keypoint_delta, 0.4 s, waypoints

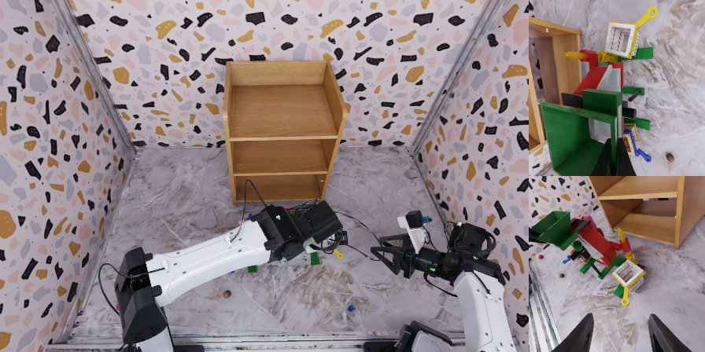R 307 695 353, -74 40 54, 66 34 67, 50. L 88 665 352, 15 85 50, 10 49 -86, 3. Camera 883, 1 77 64, 100 -2 0

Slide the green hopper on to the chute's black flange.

R500500500497499496503502503 L498501505494500500494505493
